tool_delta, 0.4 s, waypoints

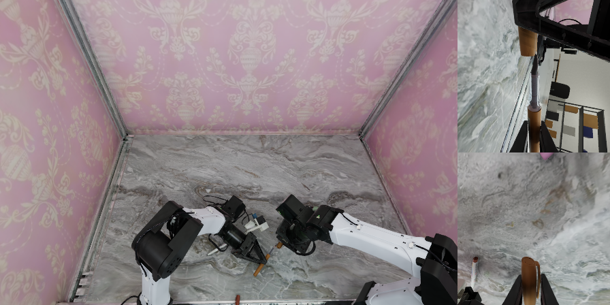R 196 826 298, -22 97 15, 79 26 -56, 17. L 120 820 232, 78 31 -54, 25 -95 -18, 10. Camera 891, 1 78 63, 100 -2 0

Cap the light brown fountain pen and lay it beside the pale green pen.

R501490498505501500494 L498501501500499498493
